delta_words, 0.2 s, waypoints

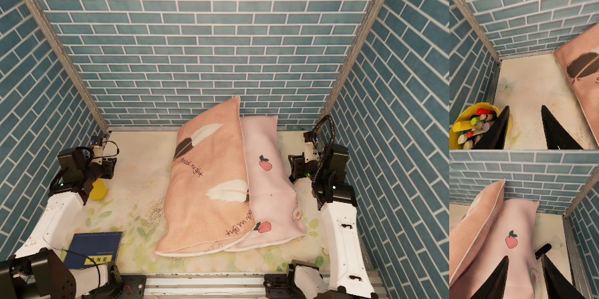R 253 597 463, -16 48 86, 98 1 18, 51. L -434 664 497, -4 52 85, 99 14 -4, 48. Camera 883, 0 77 64, 100 0 0

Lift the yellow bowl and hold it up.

R left 39 up 12 near 21 tipnear 2 ccw 10 tipright 2 close 10 L left 8 up 4 near 10 tipnear 6 cw 7 close 5
